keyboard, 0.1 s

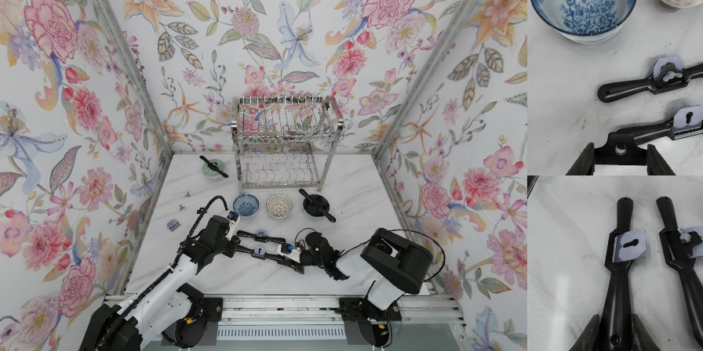R 74 874 283, -84 53 15, 16 -2 99, 26. L -109 809 333, 32 81 49, 89 -8 -44, 43. Camera 887, 1 78 63, 100 -1 0

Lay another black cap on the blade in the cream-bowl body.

R> x26 L> d9 s9 i1 q1 l1 x13
